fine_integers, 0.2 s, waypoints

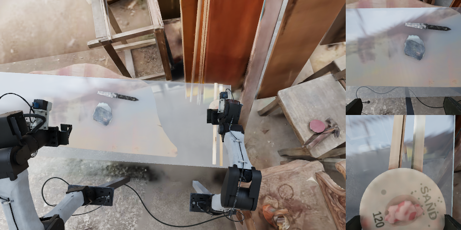R 422 -293 25, 50 5 -87, 11 -99 1, 90. L 270 321 298, 47 -1 -88, -1 -100 1, 92. Camera 188 -87 1048, 19 1 -98, 6 -100 0
42219,-29281,2473,-30109,-1619,-8084,9041,27009,32112,29804,30362,-39,7538,9220

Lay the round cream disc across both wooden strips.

42502,-29216,2551,-30014,-1598,-8290,8712,27003,32105,29813,30360,-49,7541,9220
